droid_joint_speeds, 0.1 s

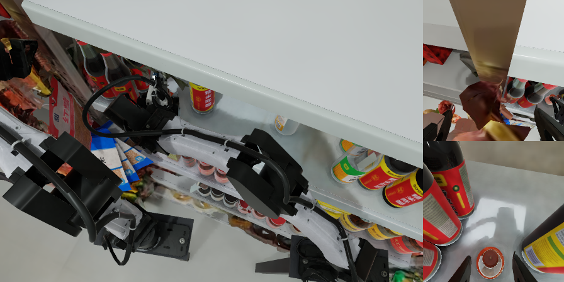R joints 67 144 115 -29 54 50, 347 246 436, 87 -1 -50, 0 -100 2, 44. L joints 64 90 96 -61 50 49, 277 500 684, 84 0 -54, -2 -100 -3, 92. Camera -56 65 1176, 37 6 -93, 15 -99 0

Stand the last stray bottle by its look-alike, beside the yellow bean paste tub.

[-0.05, 0.04, 0.06, 0.02, -0.03, -0.07, 0.52, 0.00, 0.00, 0.00, 0.00, 0.00, 0.00, 0.00]
